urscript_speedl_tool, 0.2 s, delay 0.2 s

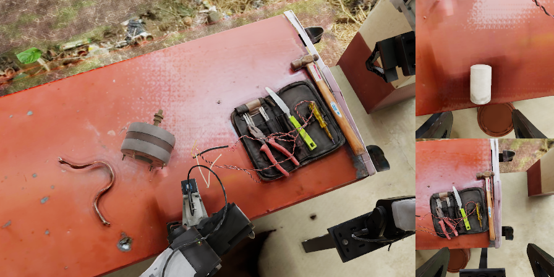R 338 529 361, -16 90 40, 94 2 33, 92. L -26 778 95, -9 92 38, 98 1 21, 70. Camera 826, 0 93 36, 100 0 0

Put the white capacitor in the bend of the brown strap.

speedl(in_tool([0.000, 0.000, 0.000, 0.00, 0.00, 0.00]), a=5) # right
rq_move(0) # right
speedl(in_tool([0.003, -0.001, 0.000, 0.00, 0.01, 0.02]), a=5) # left
rq_move(58) # left
